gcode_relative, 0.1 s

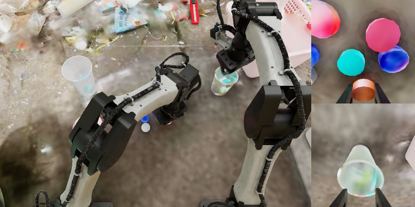R 421 -237 141, 3 0 -100, 50 -87 2, 37. L 299 -42 23, -1 1 -100, 47 -88 -1, 27. Camera -6 6 817, 41 -1 -91, -1 -100 0

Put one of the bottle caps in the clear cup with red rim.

T1 G91 G1 X-3.5 Y17.1 Z1.2 A0.0 B-1.0 C-1.1 S36.2
T2 G91 G1 X-4.6 Y17.1 Z14.1 A-0.2 B-0.2 C-2.6 S17.2
